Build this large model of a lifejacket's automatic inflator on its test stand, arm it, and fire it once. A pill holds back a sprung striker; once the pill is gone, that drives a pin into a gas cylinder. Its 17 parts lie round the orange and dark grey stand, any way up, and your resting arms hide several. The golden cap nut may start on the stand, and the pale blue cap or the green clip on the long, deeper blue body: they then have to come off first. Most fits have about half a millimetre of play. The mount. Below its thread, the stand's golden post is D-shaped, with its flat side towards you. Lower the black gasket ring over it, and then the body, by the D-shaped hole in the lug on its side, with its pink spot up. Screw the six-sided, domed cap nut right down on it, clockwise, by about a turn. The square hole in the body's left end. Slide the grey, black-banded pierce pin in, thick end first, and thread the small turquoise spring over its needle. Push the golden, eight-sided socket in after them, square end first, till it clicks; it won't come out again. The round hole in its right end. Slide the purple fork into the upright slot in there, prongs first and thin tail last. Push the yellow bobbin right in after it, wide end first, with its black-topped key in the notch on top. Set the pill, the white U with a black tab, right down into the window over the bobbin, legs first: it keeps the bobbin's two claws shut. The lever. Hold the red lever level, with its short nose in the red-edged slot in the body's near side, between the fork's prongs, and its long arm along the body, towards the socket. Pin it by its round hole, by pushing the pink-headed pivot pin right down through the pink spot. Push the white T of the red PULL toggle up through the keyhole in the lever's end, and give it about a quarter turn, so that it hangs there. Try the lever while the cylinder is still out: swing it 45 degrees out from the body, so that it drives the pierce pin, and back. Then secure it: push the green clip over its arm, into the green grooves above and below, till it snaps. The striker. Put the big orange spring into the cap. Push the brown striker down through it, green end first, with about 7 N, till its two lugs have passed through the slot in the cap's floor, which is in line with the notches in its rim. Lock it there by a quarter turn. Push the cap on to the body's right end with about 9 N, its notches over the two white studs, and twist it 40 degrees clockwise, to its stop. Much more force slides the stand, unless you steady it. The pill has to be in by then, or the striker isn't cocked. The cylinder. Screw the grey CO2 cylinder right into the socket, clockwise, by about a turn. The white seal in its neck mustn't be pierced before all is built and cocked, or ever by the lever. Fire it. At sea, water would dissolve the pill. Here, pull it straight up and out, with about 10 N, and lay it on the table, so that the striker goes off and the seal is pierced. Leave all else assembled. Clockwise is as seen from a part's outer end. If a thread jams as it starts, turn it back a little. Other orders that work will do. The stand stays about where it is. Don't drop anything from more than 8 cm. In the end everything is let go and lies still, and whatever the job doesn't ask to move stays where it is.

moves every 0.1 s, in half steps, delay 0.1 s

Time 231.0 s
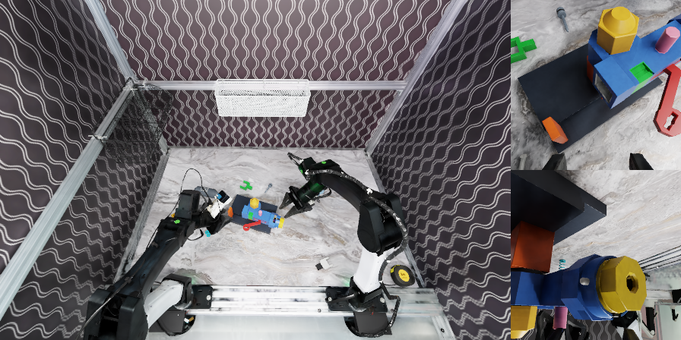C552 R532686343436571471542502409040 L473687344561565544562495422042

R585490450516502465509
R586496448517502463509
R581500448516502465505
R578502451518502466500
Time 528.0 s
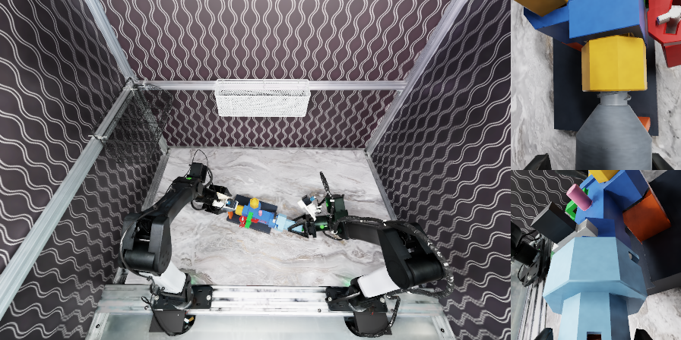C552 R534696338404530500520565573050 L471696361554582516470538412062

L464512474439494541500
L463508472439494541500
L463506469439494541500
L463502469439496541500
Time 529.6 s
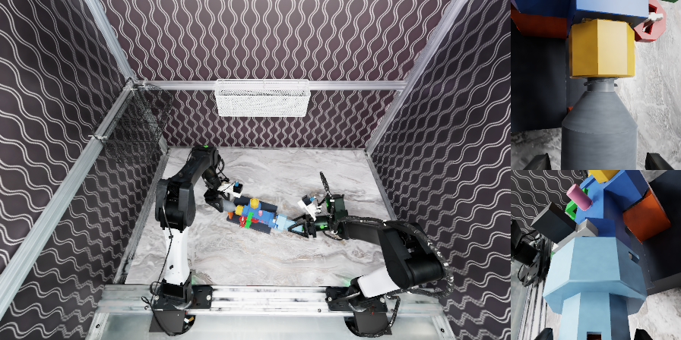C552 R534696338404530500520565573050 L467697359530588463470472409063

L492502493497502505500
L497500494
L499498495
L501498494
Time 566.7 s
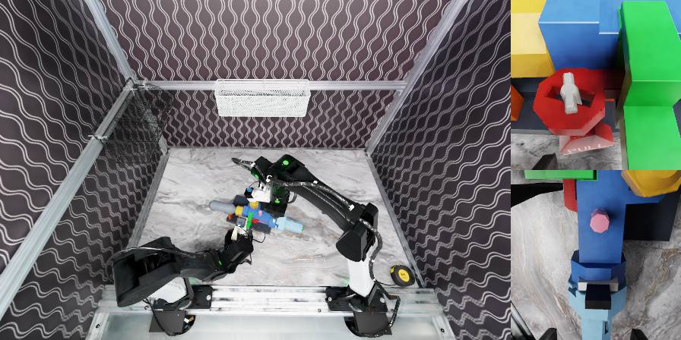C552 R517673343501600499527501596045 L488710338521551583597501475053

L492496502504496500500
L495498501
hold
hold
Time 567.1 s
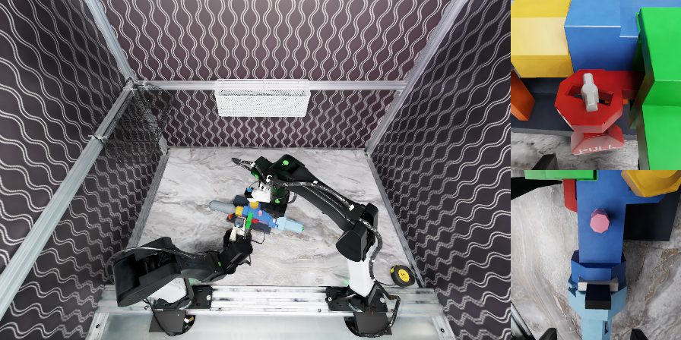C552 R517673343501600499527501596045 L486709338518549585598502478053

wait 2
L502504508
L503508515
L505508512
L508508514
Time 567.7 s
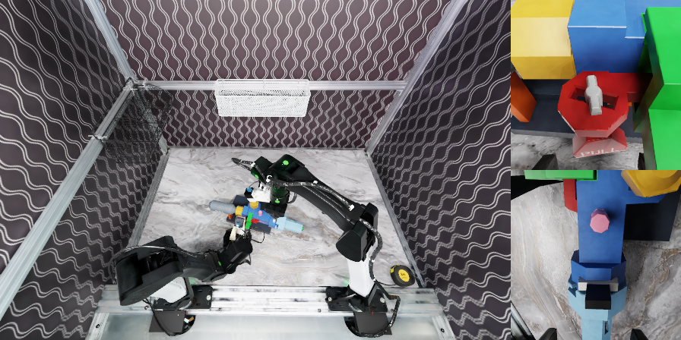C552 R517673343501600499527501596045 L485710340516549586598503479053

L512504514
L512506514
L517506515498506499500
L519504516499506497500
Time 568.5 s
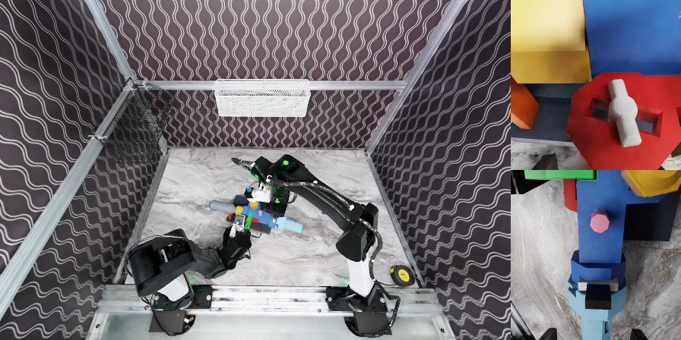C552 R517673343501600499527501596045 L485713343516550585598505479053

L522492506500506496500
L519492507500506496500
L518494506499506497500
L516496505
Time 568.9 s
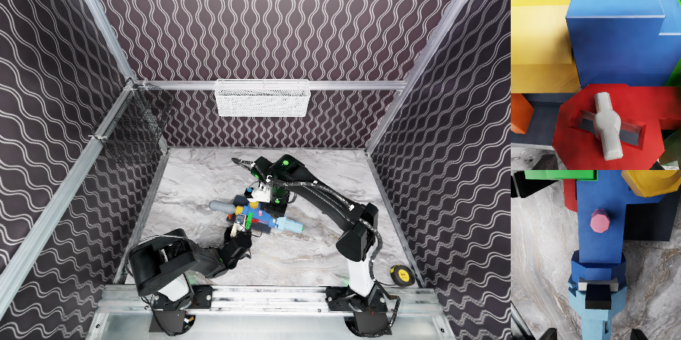C552 R517673343501600499527501596045 L486712343518549585597504478053

L510498503
hold
hold
hold
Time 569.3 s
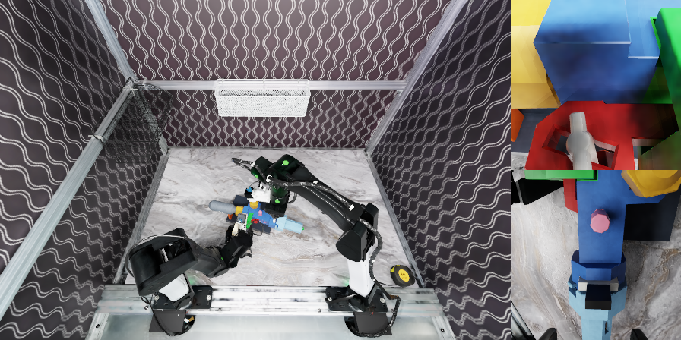C552 R517673343501600499527501596045 L488712344519549585597503476053

hold
hold
L498500499500498500478
L498500499500498500478
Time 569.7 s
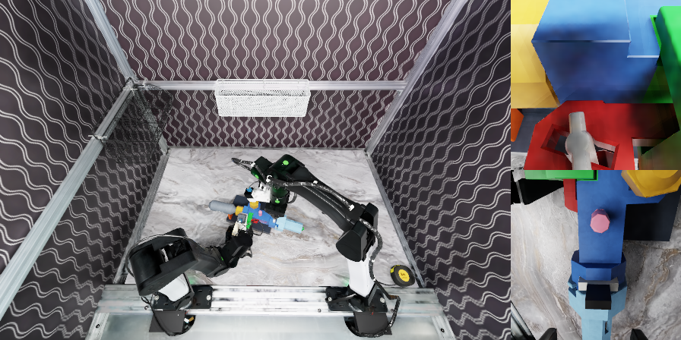C552 R517673343501600499527501596045 L488712344519549585597503476043

L498500499500510500489
L500500500500520500493
L501500498500530500493
L502500492502538501493
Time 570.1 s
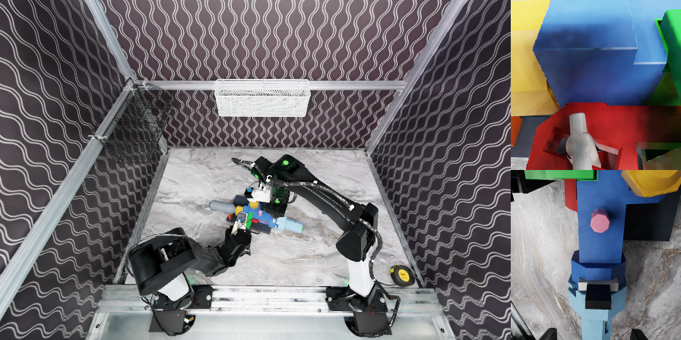C552 R517673343501600499527501596045 L488712344525549583596503470038

L502500492502540501490
L502498492502540501490
L502500492502534501504
L502500492502530501500
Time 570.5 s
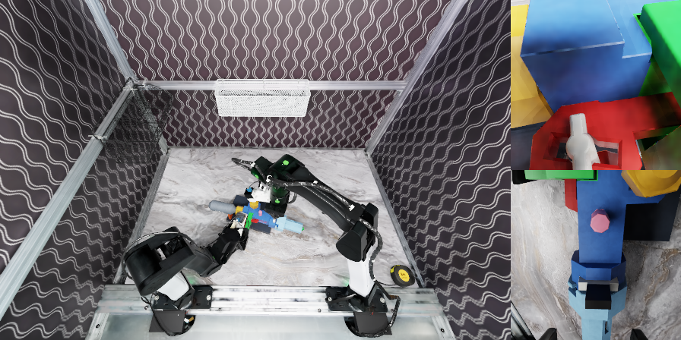C552 R517673343501600499527501596045 L488712344539549578588502453038

L502500492500520500490
L502500492500512500490
L501500494500506500514
L500500493500504500514
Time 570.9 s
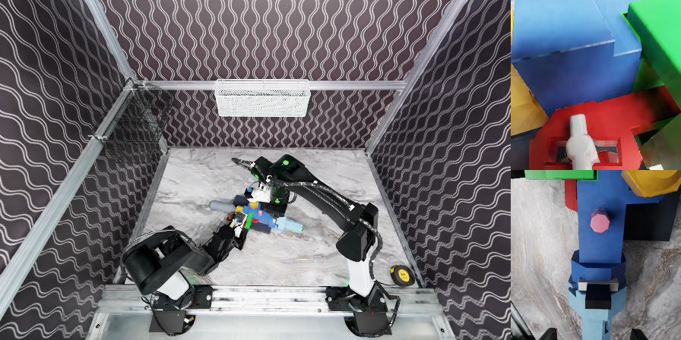C552 R517673343501600499527501596045 L488712344544549575585503448041

L500500493500504500510
L500500493
L499500495
L498498496
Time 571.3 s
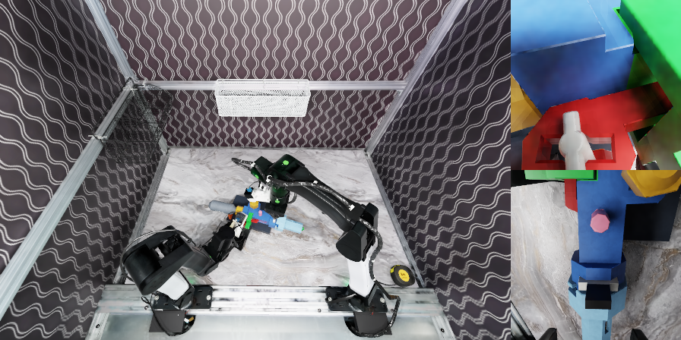C552 R517673343501600499527501596045 L488712344545550574584503447051

L496492491
L495486485
L495490485
L492498486
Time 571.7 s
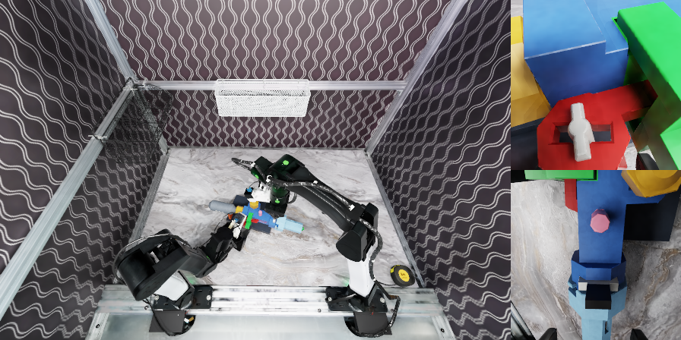C552 R517673343501600499527501596045 L487709343547547575584502446051

L490506482495500504500
L490506482495500504500
L490502482
L491502483
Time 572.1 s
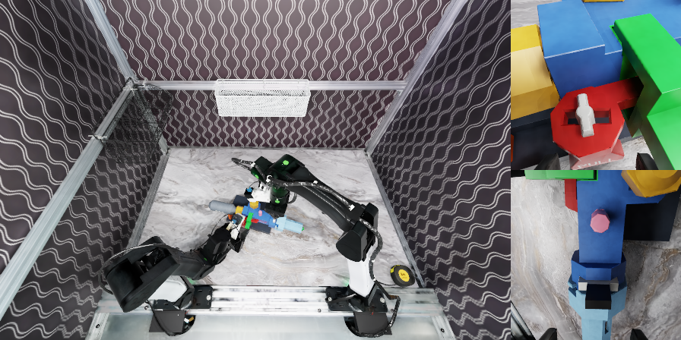C552 R517673343501600499527501596045 L486708341547547575584502446051

L491506483495498504500
L493510489495498504500
L493514491495496504500
L494514494495496504500
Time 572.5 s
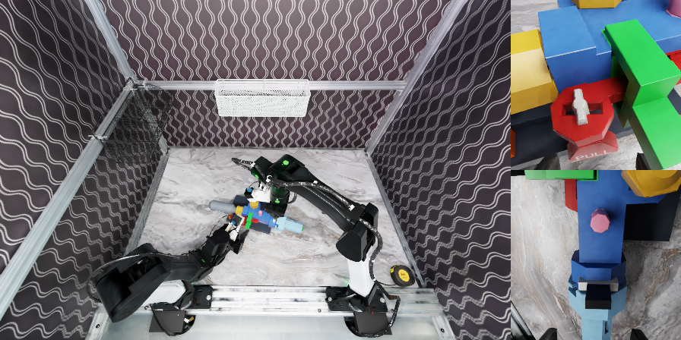C552 R517673343501600499527501596045 L486707339547547574584502445051

L495510497496496502500
L495508497
L494508499
L497506498
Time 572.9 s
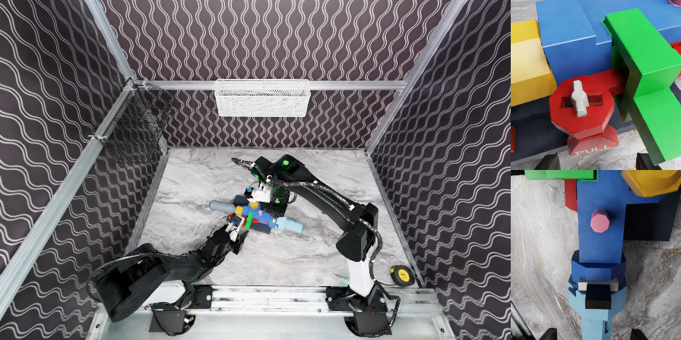C552 R517673343501600499527501596045 L486708339547548574584503445051

L497504498
L498504499
hold
hold
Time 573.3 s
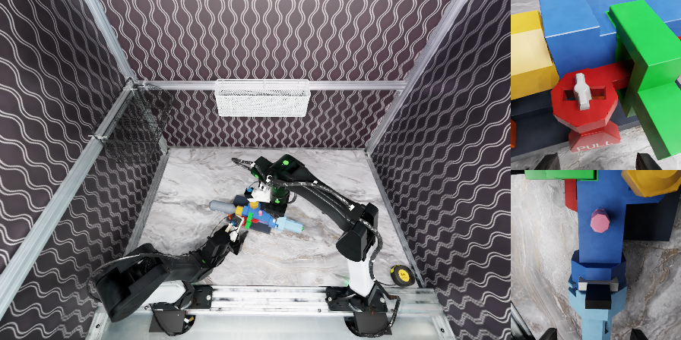C552 R517673343501600499527501596045 L485709339546549574585502447051

hold
R501518503 L495492497502504504500
R502536508499500502500 L491482495503506506500
R501548510 L487470490506510510500
R496550514 L488468486508514514500
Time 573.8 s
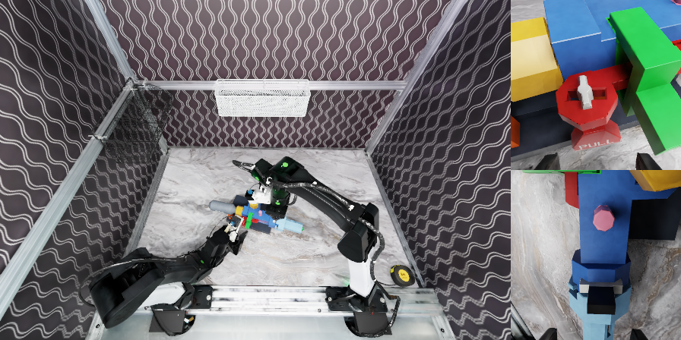C552 R518677342503600497527502596045 L484705338547547575584504446051

R491542516503500506500 L485472482507516520500
R491534516505500508500 L482476480506520525500
R493518517506500506500 L481472482506522529500
R495508516504500505500 L482464483510526531500
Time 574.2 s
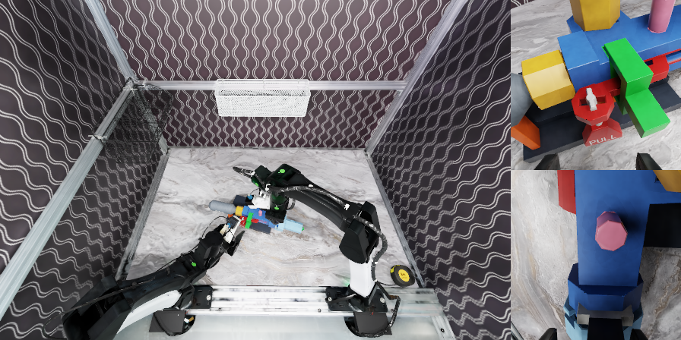C552 R518684342502600497527502596045 L481699336548545575580513442051

R496500514 L483456481511530532500
R500500512 L480454479514534536500
R502500508 L475454479516538540500
R502500508 L475454479517542542500
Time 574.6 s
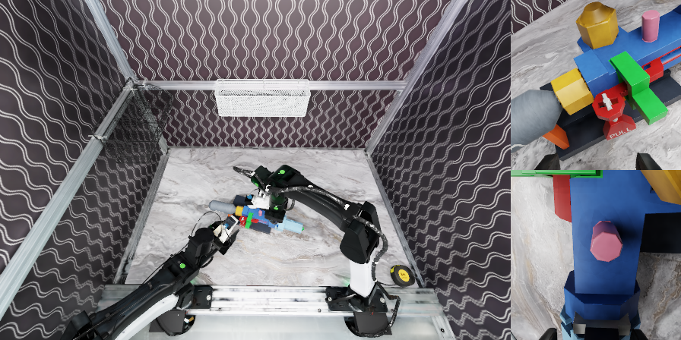C552 R517684342501600498527502596045 L476690335549545575572529436051

R502500508 L476456481519546543500
R501500505 L481460482519548543500
L484464484521552543500
L489462487523554539500
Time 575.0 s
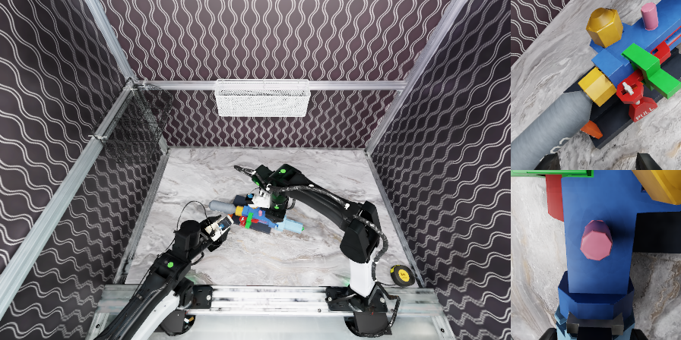C552 R518684343500600498527502596045 L470685335549549573557545431051

L490464494526554539500
L493466496526556539500
L495472501525556536500
L498472503526552531500
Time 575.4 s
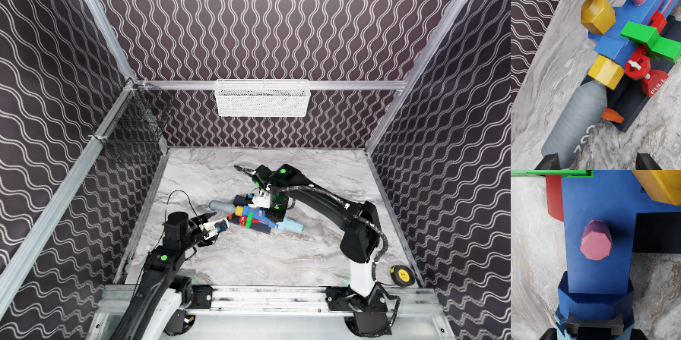C552 R518684343500600498527502596045 L464682337551553568530563428051

L503476502523546525500
L509478501519540518500
L510478503518534513500
L506480506517528510500
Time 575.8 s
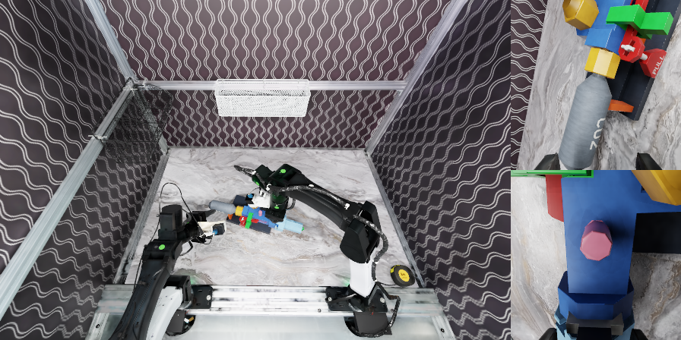C552 R518684343500600498527502596045 L462682339554556563512569429051

L504480509516526509500
L503478511516524509500
L505476512515522506500
L506476506512518503500
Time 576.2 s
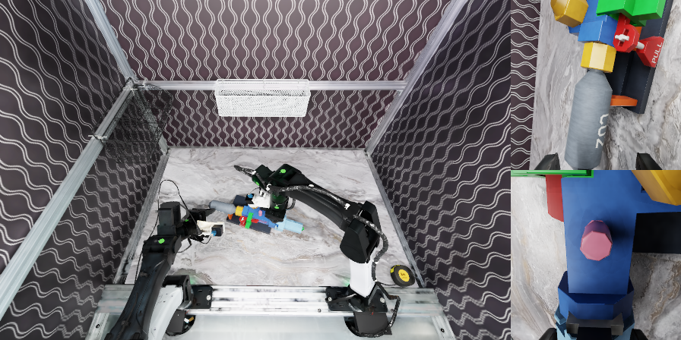C552 R518684343500600498527502596045 L461683341555557561500573432051

L509476501510514499500
L512474500509512496500
L512474500506510494500
L512474500506510494500
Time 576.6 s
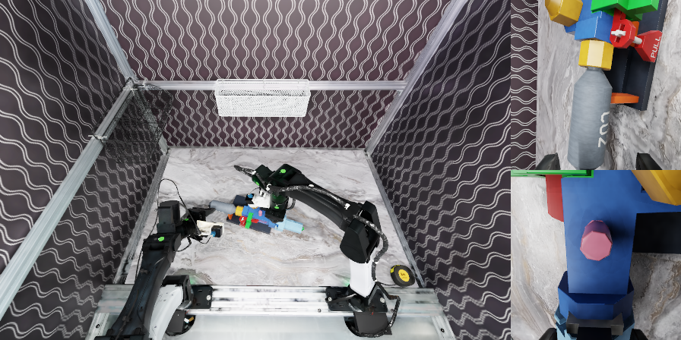C552 R518684343500600498527502596045 L461683341555557561497574433051

L512474500506510494500
L509478501503508495500
L505490499500504496500
L504498498
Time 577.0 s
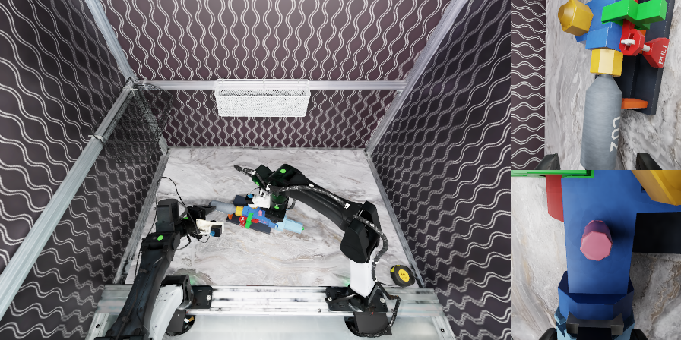C552 R518684343500600498527502596045 L462680341558554560496576435051

L502502497
L499504497
hold
hold
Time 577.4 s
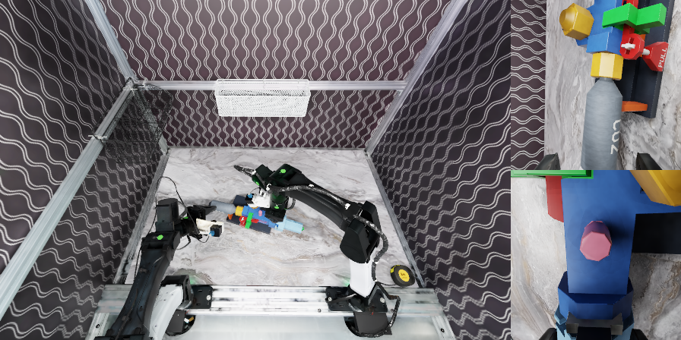C552 R517684343500600498527501596045 L462680341559554560496576435051

hold
hold
R500502500500500500460
R500502500500500500460
R500502500500500500477
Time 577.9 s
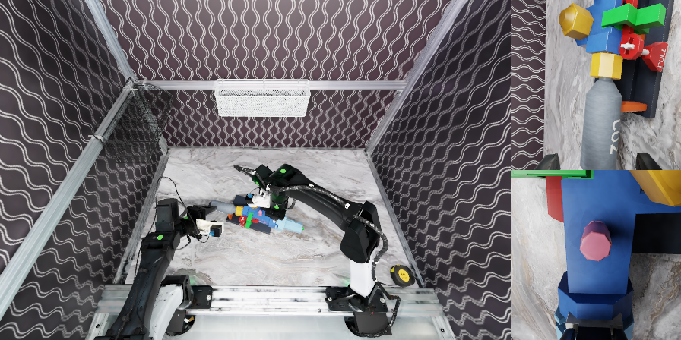C552 R517684343500600498527501596019 L462680341559554560496576435051

R500502500500500500481
R500502500500500500481
R500502500500500500481
R497494501502500501490
R497488501502500504490
R495478501504500505490
R495470501506500506490
R495466501506500506490
R496460502506500506490
R496458502504500505490
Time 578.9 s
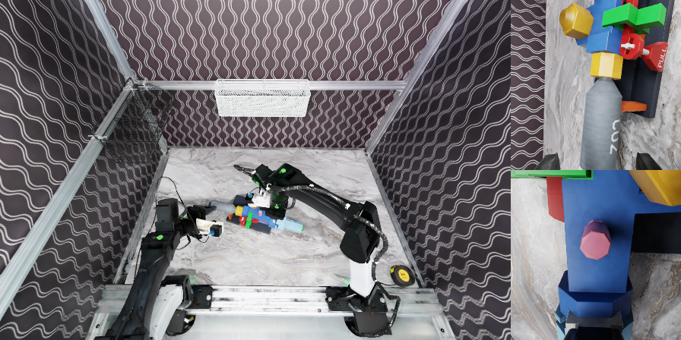C552 R517683343500600499527501596019 L462680341559554560497576435051

R499460502
R499464502502500504490
R498472499500500500490
R498474499
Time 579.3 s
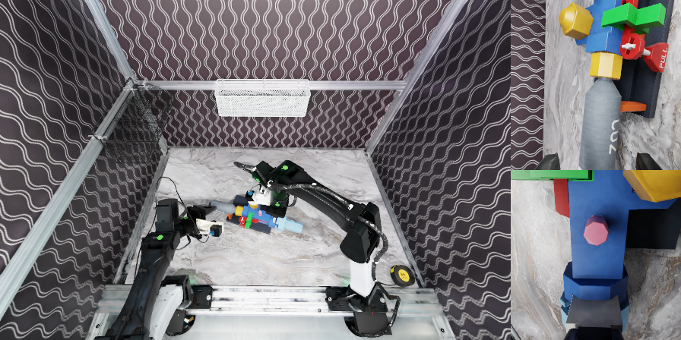C552 R518678343499600499527501596019 L462680341559554560497575435051

R499478497497500498490
R499480497
R500478496496500495490
R505490491492500493490
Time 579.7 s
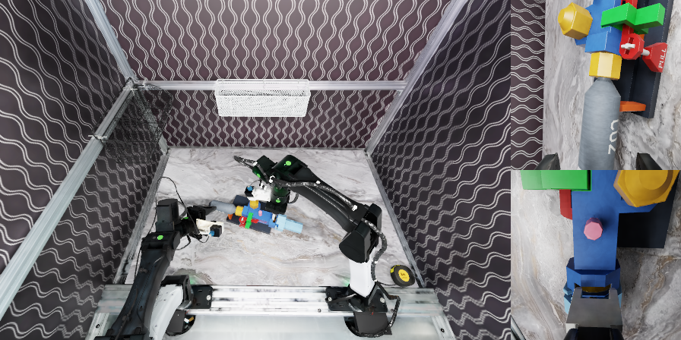C552 R516671344497600501527500596019 L462680341559554560497575434051

R508502491493500491490
R510512492492500490490
R507516492493500491490
R506514494495500492490
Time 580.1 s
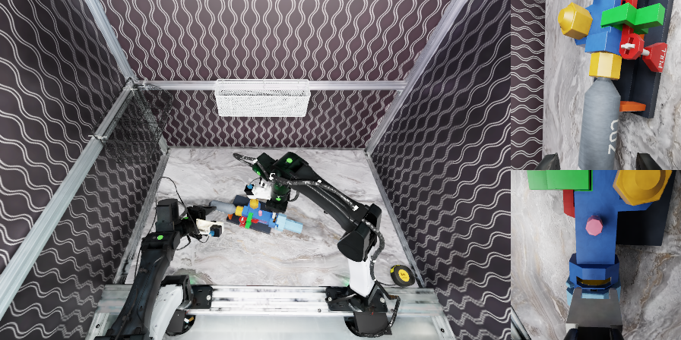C552 R517670344497600500527500596019 L462680341559554560497575434051

R503512495494500494490
R504512498496500495490
R503510499
hold
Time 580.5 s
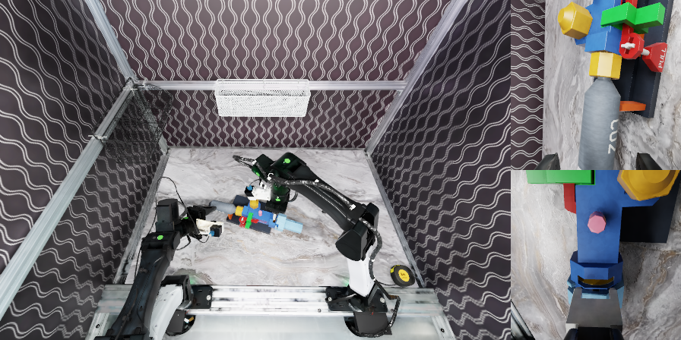C552 R517672344500600498527502596019 L462680341559555560497575434051

hold
hold
R500484523503496515490
R499470548506494529490
R493466570509490545490
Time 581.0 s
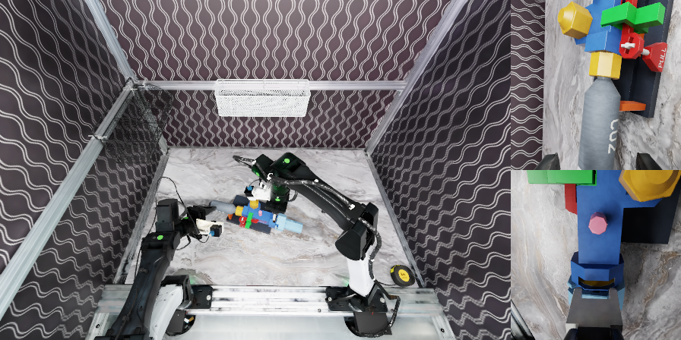C552 R517672344498600498527503596019 L462680341559555560497575434051

R488462583513486554490
R479466583516482560490
R473470577518478564490
R471482573520478565490
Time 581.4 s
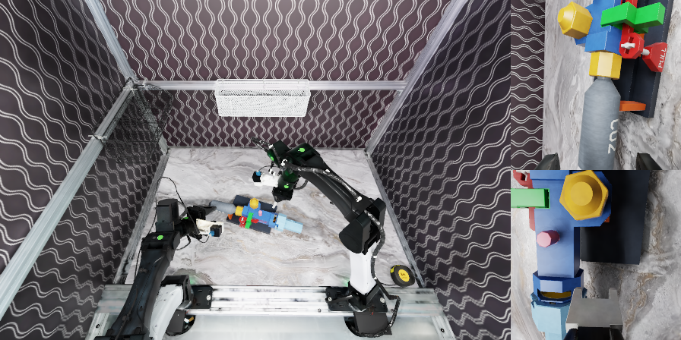C552 R519671357478598498525508597019 L462680341559555560497575434051

R469486577521478568490
R467494580522478569490
R465498584527478569490
R465490560524482554490
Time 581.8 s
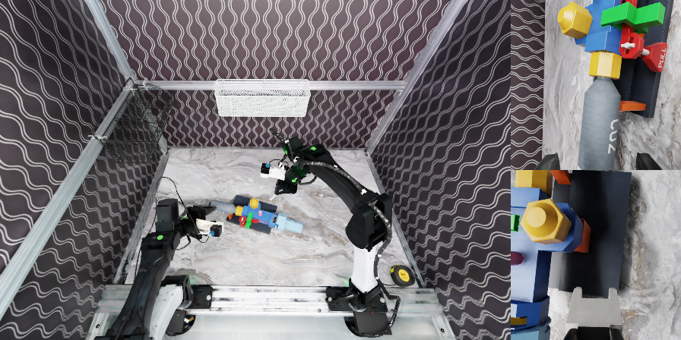C552 R520676368453588499518511598019 L462680341559555560497575434051

R464502558523482551490
R465514563521482552490
R471526557517484547490
R478542561515486546490
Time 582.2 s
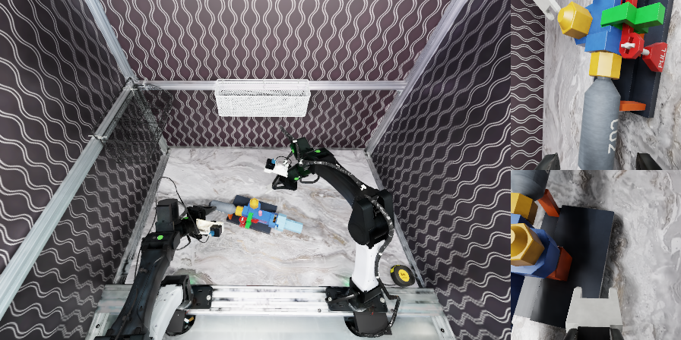C552 R518681377434575501510508599019 L462680341559555560497575434051

R480544562515486546490
R477536556518484545490
R479540555518486545490
R481544552518486545490
